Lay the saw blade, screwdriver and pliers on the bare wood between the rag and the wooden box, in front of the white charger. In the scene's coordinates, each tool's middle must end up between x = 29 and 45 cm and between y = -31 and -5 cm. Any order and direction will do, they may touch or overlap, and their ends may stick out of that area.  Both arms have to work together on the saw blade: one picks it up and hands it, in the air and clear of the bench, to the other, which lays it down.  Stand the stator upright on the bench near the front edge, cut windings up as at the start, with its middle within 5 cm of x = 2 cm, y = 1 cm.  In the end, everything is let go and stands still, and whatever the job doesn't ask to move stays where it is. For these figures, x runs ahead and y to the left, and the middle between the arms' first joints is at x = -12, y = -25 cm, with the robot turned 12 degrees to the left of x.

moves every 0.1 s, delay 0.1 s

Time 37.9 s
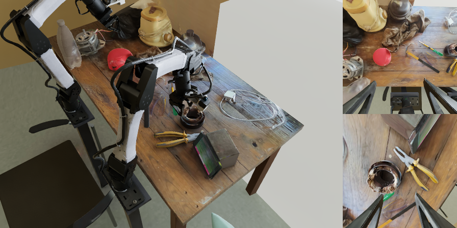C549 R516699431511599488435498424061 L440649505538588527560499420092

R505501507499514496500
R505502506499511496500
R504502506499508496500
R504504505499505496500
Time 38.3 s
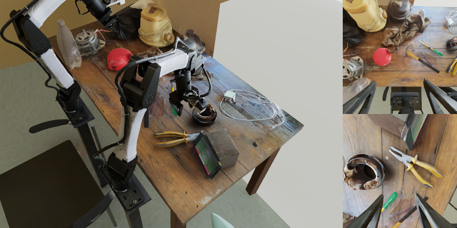C549 R516701432509598485424497435061 L440649505538588527560499420092

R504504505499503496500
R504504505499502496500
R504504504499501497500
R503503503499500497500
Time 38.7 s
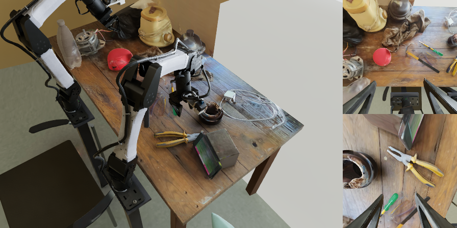C549 R516702432509598484422497437061 L440649505538588527560499420092

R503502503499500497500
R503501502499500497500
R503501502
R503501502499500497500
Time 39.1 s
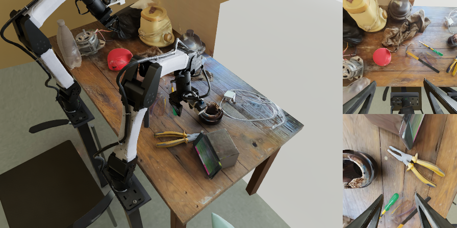C549 R516703433509598484422497437061 L440649505538588527560499420092

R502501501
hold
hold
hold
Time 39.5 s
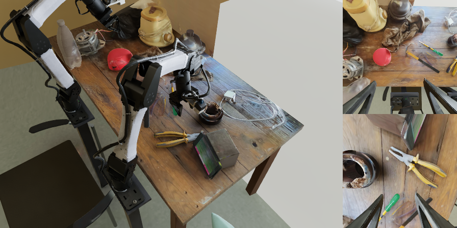C549 R517703433511598483422498437061 L440649505538588527560499420092

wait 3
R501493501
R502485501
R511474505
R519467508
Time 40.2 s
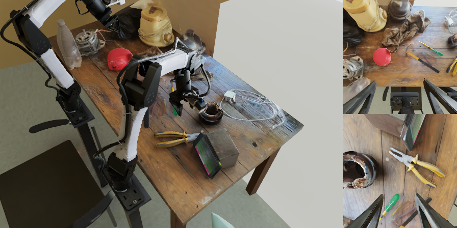C549 R517701433511598482422497437061 L440649505538588527560499420092

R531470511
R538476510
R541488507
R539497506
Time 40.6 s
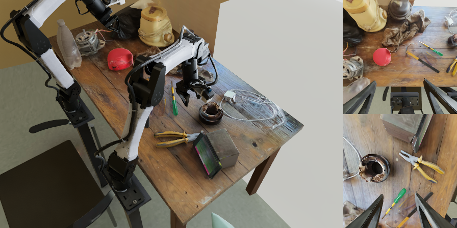C549 R525692438512598483422499438061 L440649505538588527560499420092

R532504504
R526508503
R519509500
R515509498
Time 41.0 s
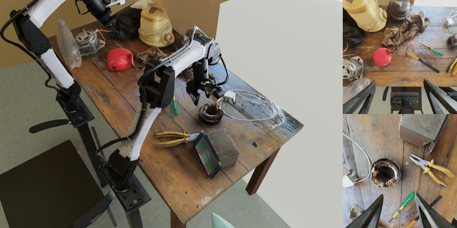C549 R534695441512598483422499438061 L440649505538588527560499420092

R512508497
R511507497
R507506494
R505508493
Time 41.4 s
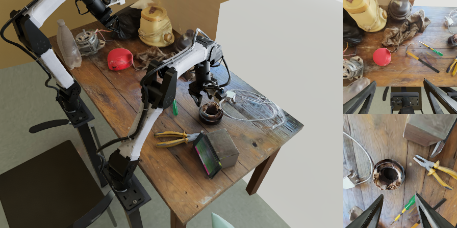C549 R536698442513598485422500437061 L440649505538588527560499420092

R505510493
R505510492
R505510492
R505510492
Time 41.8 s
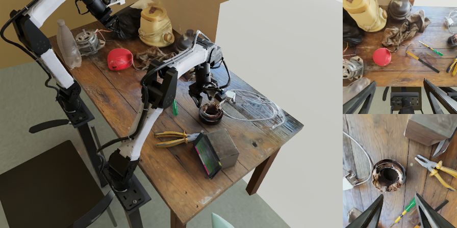C549 R536700442513598485422500437061 L440649505538588527560499420092

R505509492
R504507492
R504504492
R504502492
